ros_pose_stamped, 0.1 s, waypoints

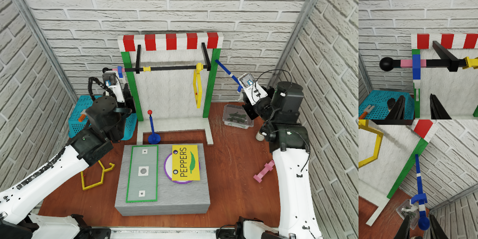R 379 -294 437, 94 18 -29, 31 -78 54, 25. L 378 135 453, 100 7 0, 7 -100 0, 32. Camera -115 -57 903, 62 0 -78, 0 -100 1
right_pose: {position: {x: 0.3785, y: -0.2945, z: 0.4372}, orientation: {x: 0.742, y: 0.307, z: 0.583, w: 0.122}}
right_gripper: {position: 0.0250}
left_pose: {position: {x: 0.3776, y: 0.1351, z: 0.4532}, orientation: {x: -0.708, y: -0.027, z: -0.705, w: 0.026}}
left_gripper: {position: 0.0315}

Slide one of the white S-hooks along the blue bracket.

right_pose: {position: {x: 0.3870, y: -0.2948, z: 0.4256}, orientation: {x: 0.761, y: 0.323, z: 0.546, w: 0.139}}
right_gripper: {position: 0.0263}
left_pose: {position: {x: 0.3793, y: 0.1345, z: 0.4516}, orientation: {x: -0.709, y: -0.027, z: -0.704, w: 0.029}}
left_gripper: {position: 0.0326}
